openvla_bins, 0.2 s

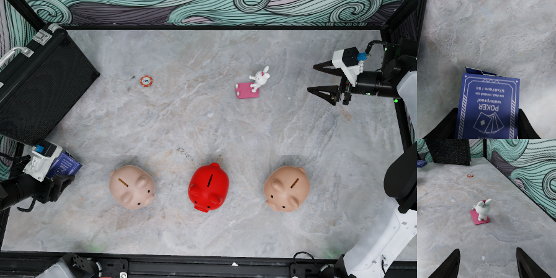R 280 -159 702, -88 -19 44, 33 -91 27, 63. L -403 93 725, 21 -19 96, 89 43 -11, 65. Camera 758, -2 -29 -96

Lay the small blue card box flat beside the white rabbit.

128 128 128 128 128 128 167 160 107 127 128 129 131 141
